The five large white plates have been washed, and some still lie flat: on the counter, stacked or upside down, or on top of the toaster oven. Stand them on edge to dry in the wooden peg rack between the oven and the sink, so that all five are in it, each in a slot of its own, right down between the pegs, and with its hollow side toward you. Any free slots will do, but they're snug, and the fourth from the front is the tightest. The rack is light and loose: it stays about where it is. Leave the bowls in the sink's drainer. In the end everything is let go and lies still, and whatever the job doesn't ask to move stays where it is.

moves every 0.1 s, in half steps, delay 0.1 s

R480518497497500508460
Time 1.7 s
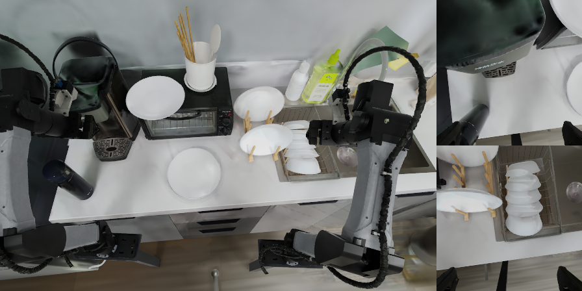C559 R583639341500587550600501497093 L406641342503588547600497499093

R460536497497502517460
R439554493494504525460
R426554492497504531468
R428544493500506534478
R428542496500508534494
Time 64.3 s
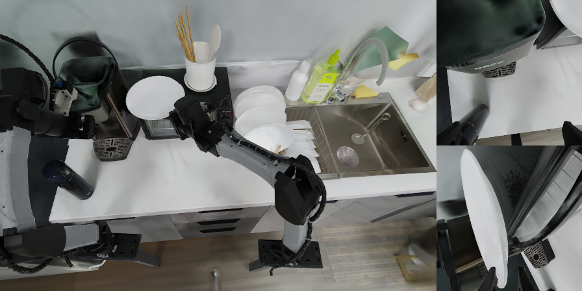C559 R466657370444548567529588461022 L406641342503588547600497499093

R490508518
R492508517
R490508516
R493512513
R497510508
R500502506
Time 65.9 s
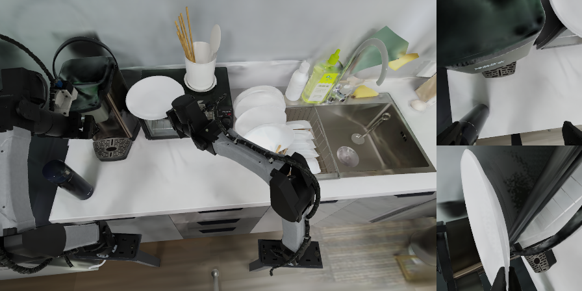C559 R465658372445548568530588463005 L406641342503588547600497499093

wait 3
R501488496
R501472493
R506454486503496497497
R510436482507494496497
R520424474516486490497
R531412466521480487497
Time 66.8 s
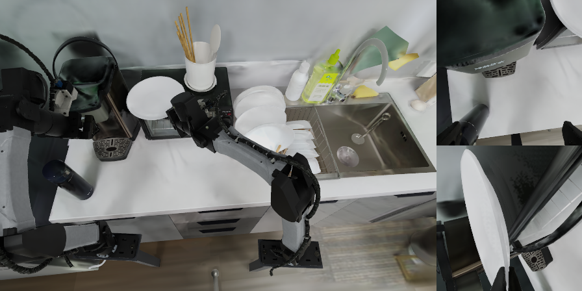C559 R466657372446551567533586461005 L406641342503588547600497499093

R545404460530474481497
R555398456537468480497
R559394460542466483497
R561390464547462484497
R559384471549462484497
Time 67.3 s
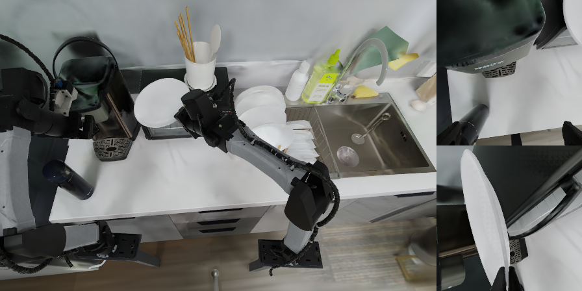C559 R476652366447556564556579476005 L406641342503588547600497499093

R558380476552462487497
R559376477554462488497
R561374479555460490497
R564372481558460490497
R565376483559460488497
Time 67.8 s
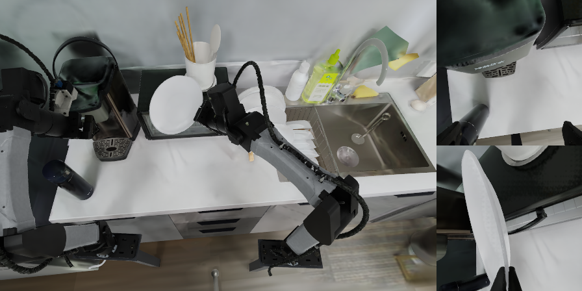C559 R491645364446557562574568502005 L406641342503588547600497499093

R566380484559460488497
R565386483558460487497
R537398483548466494497
R530404481547468496497
R525406480545468497497
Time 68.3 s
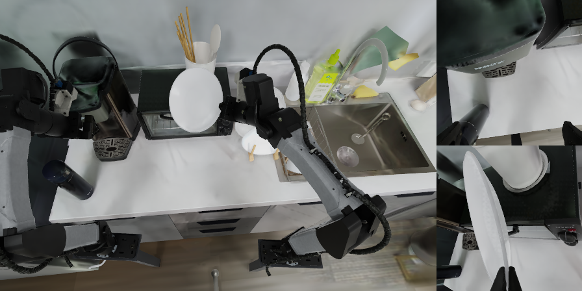C559 R508637365446554564582551526005 L406641342503588547600497499093

R525404480544468498497
R517400480540474505497
R510398482540476508497
R503398480540476508497
R503396480540476511497
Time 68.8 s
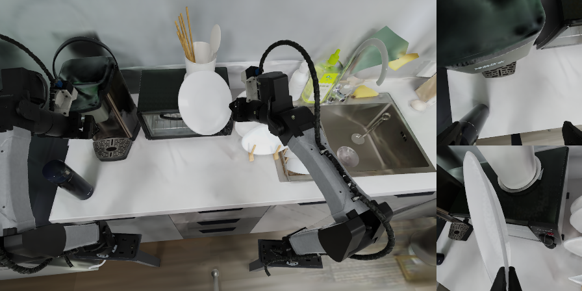C559 R516637365445556562583540538005 L406641342503588547600497499093

R504392482538478513497
R503390483540480514497
R499390482540482514497
R496388482540482514497
R496388482538482515497
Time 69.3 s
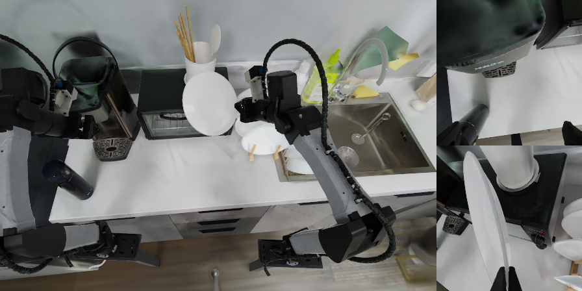C559 R520636365444556561583534544005 L406641342503588547600497499093

R493392482535482515497
R489394483533484518497
R483394483531486520497
R480396483531486520497
R480398483531488520497
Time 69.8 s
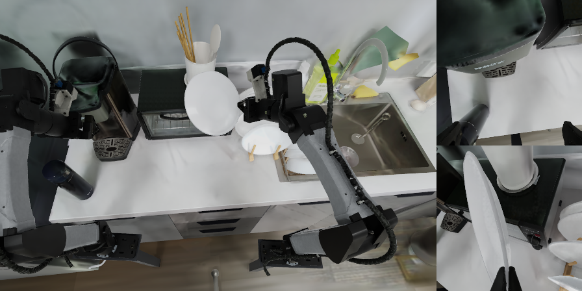C559 R522635365443555561582531548005 L406641342503588547600497499093

R480400483530488521497
R483406486528490520497
R484422493526492517497
R486448503518494513497
R490476513510498507497
